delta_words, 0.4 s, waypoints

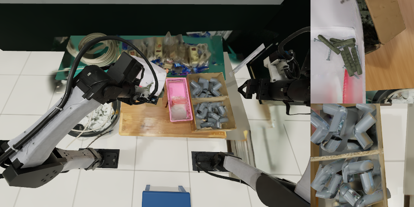R 361 409 207, 0 88 47, 100 1 -3, 92. L -86 477 237, 19 91 37, -35 42 -84, 3. Camera 724, -1 94 35, 100 1 0

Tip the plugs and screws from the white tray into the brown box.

R right 0 L left 10 down 10 away 60 tipaway 10 cw 1 tipleft 15 close 1
